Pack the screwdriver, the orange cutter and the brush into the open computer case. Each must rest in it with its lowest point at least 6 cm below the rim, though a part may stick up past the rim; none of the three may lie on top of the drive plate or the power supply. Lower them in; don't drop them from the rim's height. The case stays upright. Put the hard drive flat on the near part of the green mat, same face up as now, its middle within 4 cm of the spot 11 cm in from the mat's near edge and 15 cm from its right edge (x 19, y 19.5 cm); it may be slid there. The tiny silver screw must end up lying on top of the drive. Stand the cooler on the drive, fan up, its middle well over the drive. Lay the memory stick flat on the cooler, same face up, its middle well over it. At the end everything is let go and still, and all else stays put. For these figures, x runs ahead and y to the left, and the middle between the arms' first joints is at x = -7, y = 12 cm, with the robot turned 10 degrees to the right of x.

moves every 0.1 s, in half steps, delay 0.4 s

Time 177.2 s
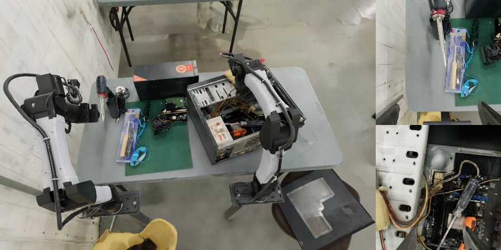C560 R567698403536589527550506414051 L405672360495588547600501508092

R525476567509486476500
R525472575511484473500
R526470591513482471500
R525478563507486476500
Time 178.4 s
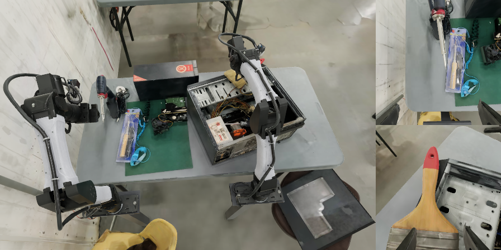C560 R571692436547572551569506428051 L405672360495588547600501508092

R519488529508496506500
R513490525506494506500
R509492526506494506500
R511490526508496506500
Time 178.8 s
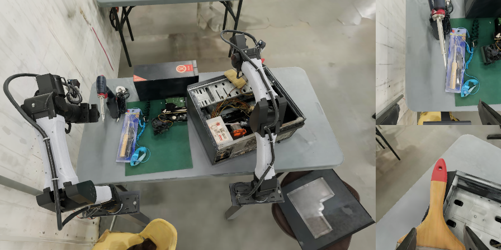C560 R573691441547569555571508430051 L405672360495588547600501508092

R511490526508496506500
R511490520506496504500
R509490516
R507490512
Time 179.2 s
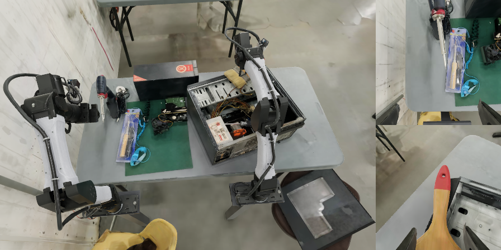C560 R574690444543569558571513431051 L405672360495588547600501508092

R507490512
R507490512
R508490510
R508492508
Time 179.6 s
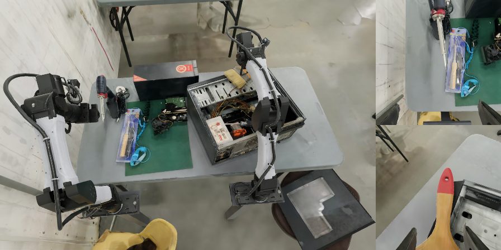C560 R575690445541569559571516432051 L405672360495588547600501508092

R506496504
R502496502
hold
hold
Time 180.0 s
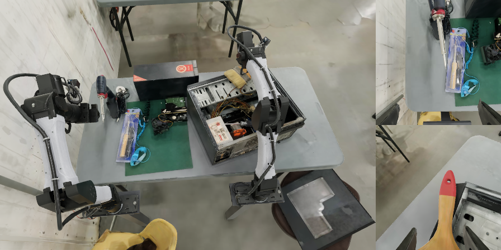C560 R575690446541569560572517433051 L405672360495588547600501508092

R502506502496500494500
R504514504493500488500
R512528505485500477500
R516536505481502471500
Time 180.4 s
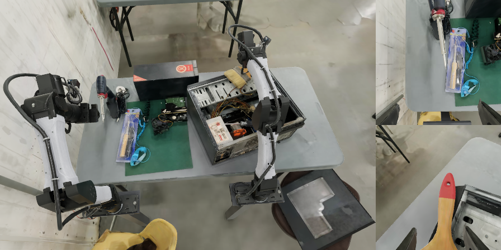C560 R576689447541568561572516433051 L405672360495588547600501508092

R516528503485502475500
R516522501491502480500
R512512499495502486500
R510512500495502488500
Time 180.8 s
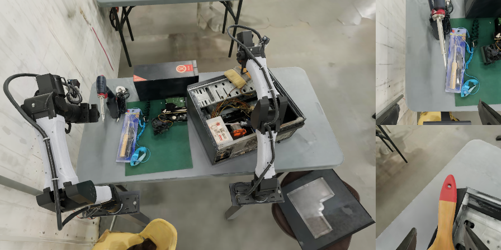C560 R577692449545568557574508433051 L405672360495588547600501508092

R510522498494502490500
R506524498494502492500
R506526496494502494500
R506530496494502494500
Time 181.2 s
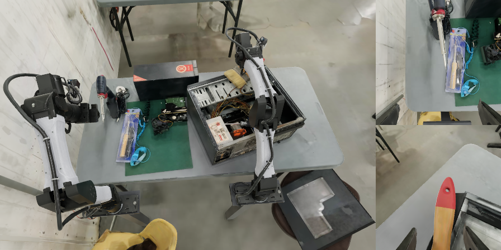C560 R579695450549567556574502433051 L405672360495588547600501508092

R506536496494502494500
R506534492492502494500
R506526490492502494500
R506518490494502496500
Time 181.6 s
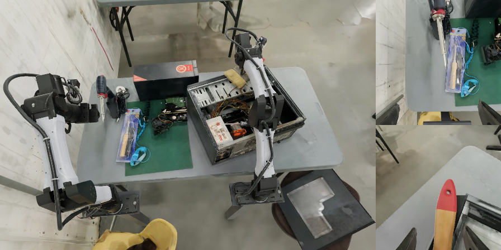C560 R579695451550566556574501433051 L405672360495588547600501508092

R506518490494502496500
R506518490494502496500
R506518490494502496500
R506510492496502496500
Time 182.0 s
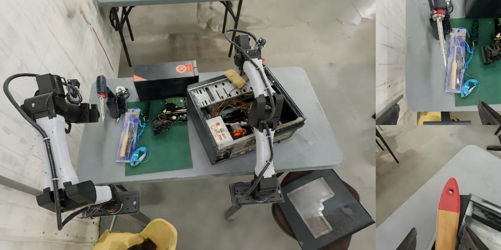C560 R579697452550566556575501433051 L405672360495588547600501508092

R504502494
R502498496
R502496496
R500496496
R500494496
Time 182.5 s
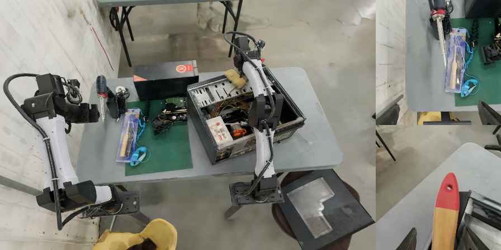C560 R580700451551567554574498433051 L405672360495588547600501508092

R500494496
R500494496
R500494496
R498494498
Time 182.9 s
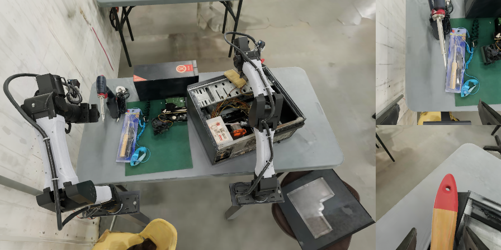C560 R580700451552566554574497433051 L405672360495588547600501508092

R498496498
R498494500
R498494500
R498494500
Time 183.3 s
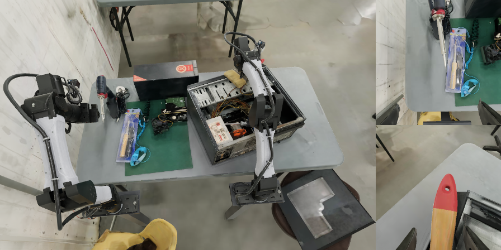C560 R580700450552566554574497433051 L405672360495588547600501508092

R498494500
R498494500
R498496500
R498496500
R498496502
R500496502502500502460
R500496502502500502460
R498500500500500502469
R498506502500500500476
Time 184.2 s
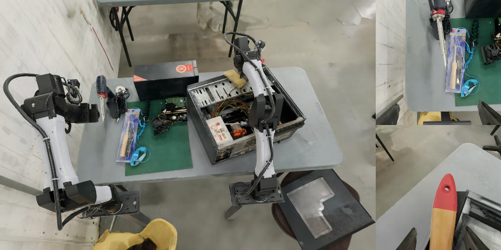C560 R580700450552566554574497433051 L405672360495588547600501508092

R500504504500500500476
R500504504500500500476
R500494502
R500484500
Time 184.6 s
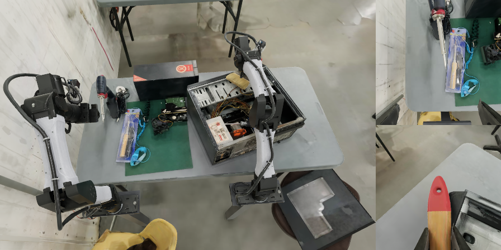C560 R580699450552567554574497433024 L405672360495588547600501508092

R500466494502502500490
R500452490504504502490
R499450482504508502490
R499448478506512504490
R501466488508512504490
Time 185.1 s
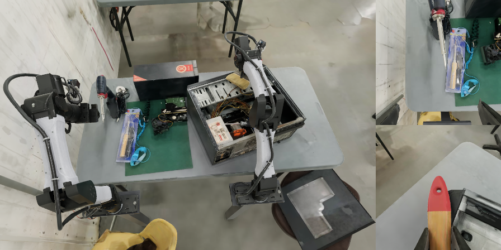C560 R580698449551567553574496433024 L405672360495588547600501508092

R500482500510510502490
R498498504506506500490
R498498504504504498490
R498498504
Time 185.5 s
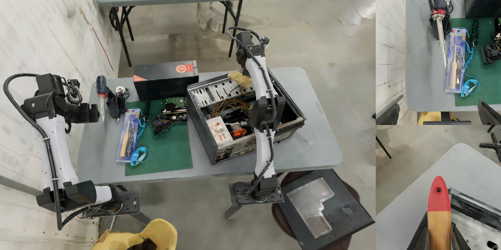C560 R581691445552569551573496431024 L405672360495588547600501508092

R498498504
R496500504
R496500504
R496502504
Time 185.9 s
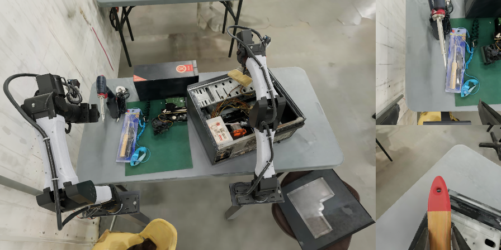C560 R581690444552568551571498430024 L405672360495588547600501508092

R498504502
R498504502
R498504502
R498504502
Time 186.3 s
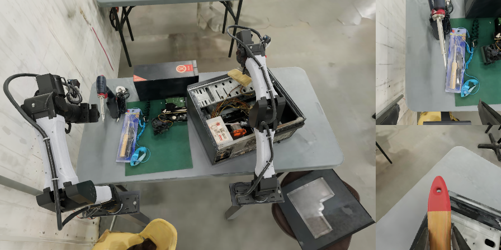C560 R581689444554567551570498429024 L405672360495588547600501508092

R498504502
R500504500
hold
hold
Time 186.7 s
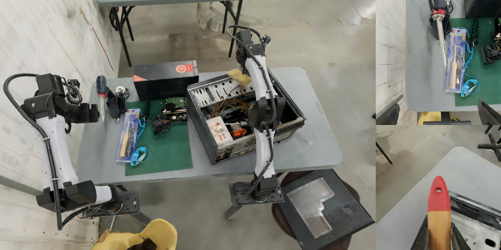C560 R581689445554567552570498429024 L405672360495588547600501508092

hold
R499502480500502504490
R498504460500504506490
R495502430500504510490
R492476412509506514490
R492458420515506513490
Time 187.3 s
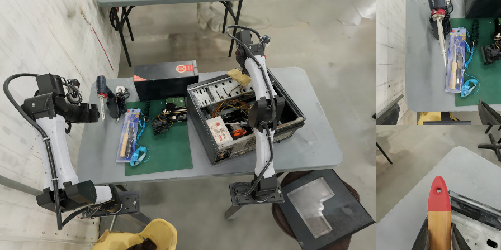C560 R581690445554567551570498429024 L405672360495588547600501508092

R492460420515506515490
R492480414511506516490
R492494404507506516490
R491492428507506514490
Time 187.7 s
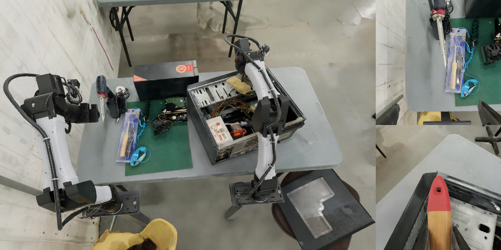C560 R580695436553570548568497427024 L405672360495588547600501508092

R493496430509506514490
R495508422507508514490
R494518408505508514490
R495506432507508512490
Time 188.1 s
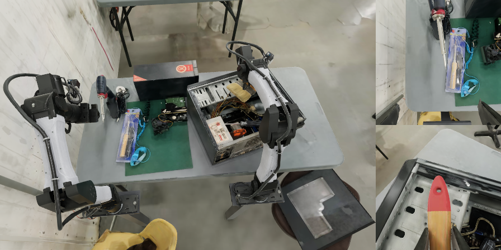C560 R579693422551571548566504425024 L405672360495588547600501508092

R497518440506510508490
R501540442502512506490
R505558432498514502490
R508538448502512502490
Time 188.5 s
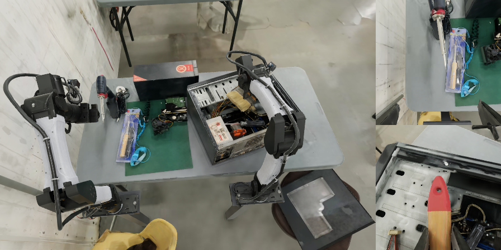C560 R579696411550572547563507422024 L405672360495588547600501508092

R510538456504512498490
R512546457504514496490
R514564451498516492490
R512550459498514494490
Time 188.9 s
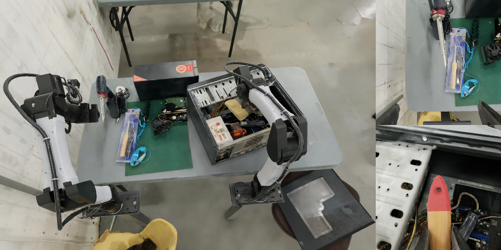C560 R578704403551574543559507419024 L405672360495588547600501508092

R513550469500512494490
R511556473500510494490
R513566471496508494490
R511550475494506494490
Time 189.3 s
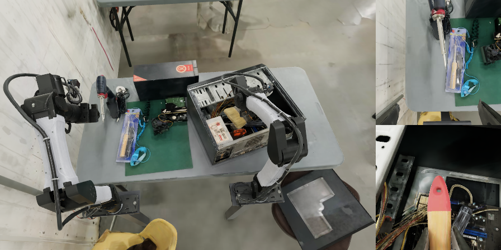C560 R579713396555573539553505416024 L405672360495588547600501508092

R509542480494504496490
R507538484
R507542484496502496490
R507540482494502496490
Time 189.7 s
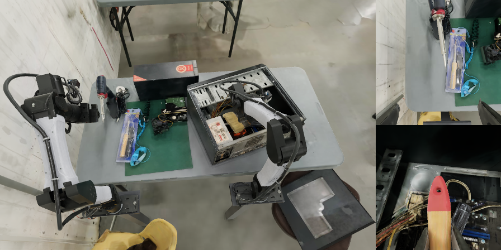C560 R579720395558572538550505414024 L405672360495588547600501508092

R507532482494502496490
R507528484496502496490
R507528484
R507530484496500496490
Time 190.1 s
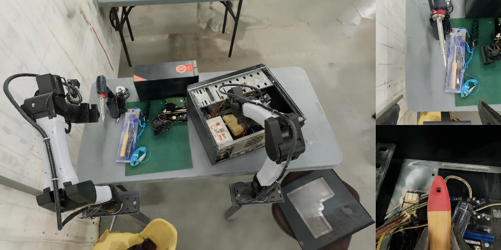C560 R579725394558572538550505413024 L405672360495588547600501508092

R507532484494500496490
R507524484494500496490
R507520484494500496490
R507514484
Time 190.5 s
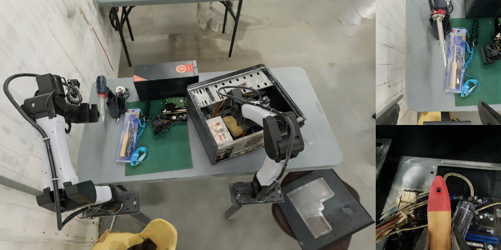C560 R579727394559572538549506413024 L405672360495588547600501508092

R507514484494500496490
R507514484494500496490
R507512484494500496490
R505510488
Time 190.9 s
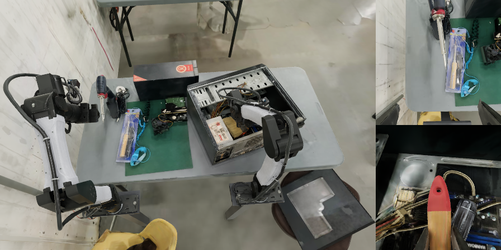C560 R579729394559572537549505413024 L405672360495588547600501508092

R504506492
R502504496
hold
hold
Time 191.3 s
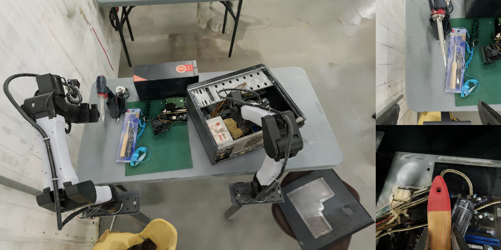C560 R580730393559572536549504413024 L405672360495588547600501508092

hold
hold
R500500500500500500521 L510504508500506500460
R500500500500500500521 L519510513500512500460
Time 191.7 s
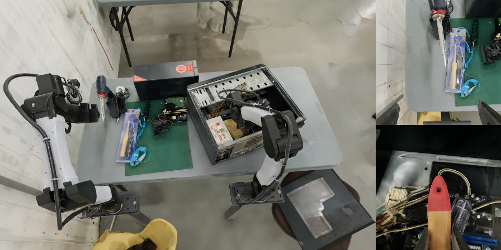C560 R580731392560572536549502413024 L405672360495588547600501508092

R496488496500500500517 L535518524500524500478
R492476494 L546528534500532500500
R484456493 L560536543498542498500
R478434501508502504500 L568542547496546498500
R481434515516502507500 L551532532496536498500
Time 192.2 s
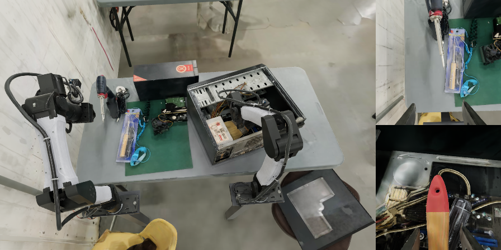C560 R580731392560572535549502413044 L407672361496588548600501505052

R469424517516490507500 L553532532498536498500
R458420506510474506500 L560532537500542498500
R462432508508476506500 L549530530498534496500
R462432504504470506500 L553536532496538496500
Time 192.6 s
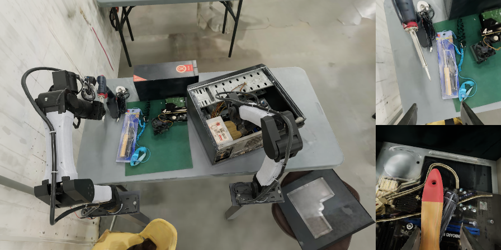C560 R579729388561573531550494414044 L415676367505588548599502486049

R460436498496464506500 L560538537498542498500
R462444500498470506500 L553532530500536498500
R460440500498468508500 L553538530498538498500
R458438498496464508500 L560540535500540498500
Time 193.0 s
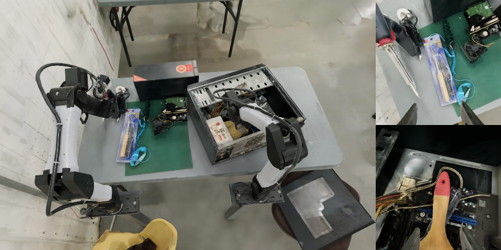C560 R574721387558572539558497419044 L422680373513588546595502470049

R462442502498468510500 L553536532498536496500
R460438504498466510500 L555542532498538496500
R458440498494462510500 L558542538500540498500
R460446498496466510500 L555536532500536498500
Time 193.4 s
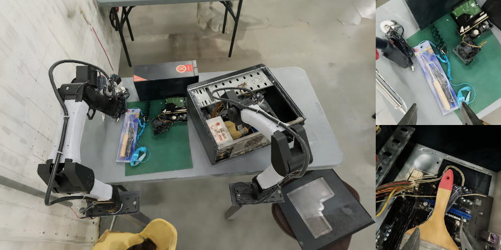C560 R570715385552574543569493428044 L429684378521588543588502453049

R460442500498464510500 L556540534500538498500
R458442498496462510500 L558536542504540496500
R462446498496464510500 L554530540506538496500
R460444498497462512500 L556532544504540496500
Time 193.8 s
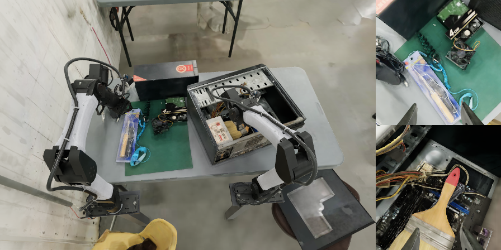C560 R566710383543577547580491440044 L436691384528589537579501439049

R460442494495460512500 L560530547506542496500
R462446494497464512500 L556526546508538496500
R460444494497462512500 L558534544506540496500
R460444492495460512500 L560534545506542494500
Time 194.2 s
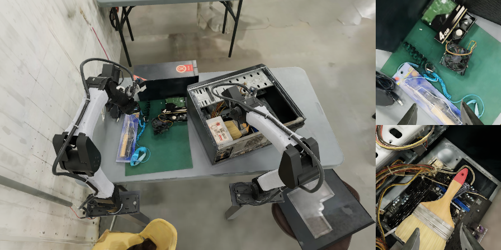C560 R562705382535580549588490454044 L443700388533590529567499426049

R462446494497464514500 L556530542506538494500
R462444494497462514500 L560536541506540494500
R462444492495460514500 L562536543506542494500
R466446493497464514500 L558532540506538494500
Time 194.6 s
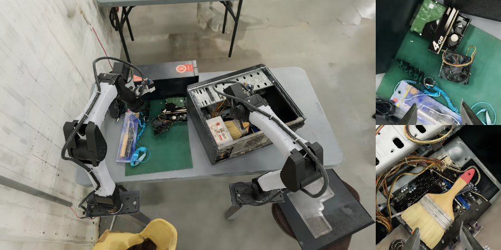C560 R559700380525584548595489469044 L450707395538590523553499415049

R468448493499466514500 L553536532502536496500
R470452493499470514500 L549530528502532496500
R474452493499472514500 L545524528504530494500
R476456497501476514500 L541522520502526494500
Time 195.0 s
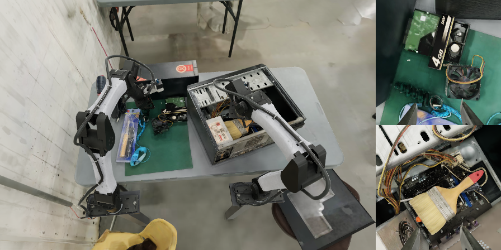C560 R555696379515587546599490486044 L457714402542589517537500407049

R480460497501480512500 L537518516502524494500
R484466499502486510500 L528510511502518494500
R484466501500484510500 L524504505502512494500
R484466499501484512500 L518500501502508494500
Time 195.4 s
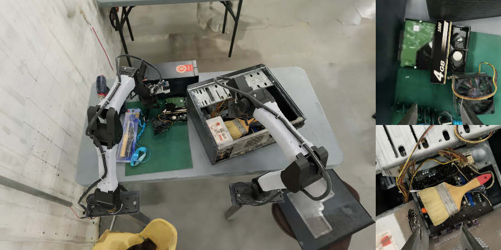C560 R551692377506590544600493502044 L463720407544589509522500402049

R482464499499482512500 L518498501500506494500
R482464499499480512500 L518498499500506494500
R480464499499480512500 L518498501500506494500
R480468499498482510500 L514502497500504496500
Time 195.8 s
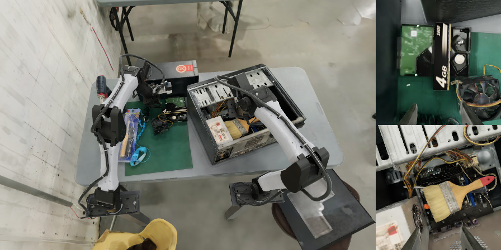C560 R550690376502590543600494508044 L465722409544589508517500401049

R484472501500486510500 L508504498
R488476503502492510500 L504502498
R490478502502494510500 L500504500
R492478502502496510500
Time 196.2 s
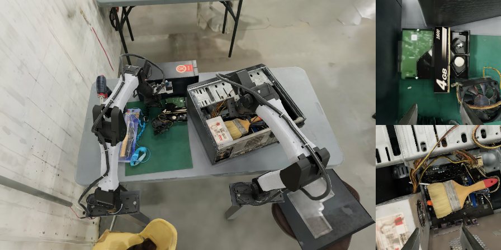C560 R549687375498592540599496515044 L466721409546589508515501401049

R492478504502496510500
R492478504502498510500
R494484502502498508500 L498504500
R496492500
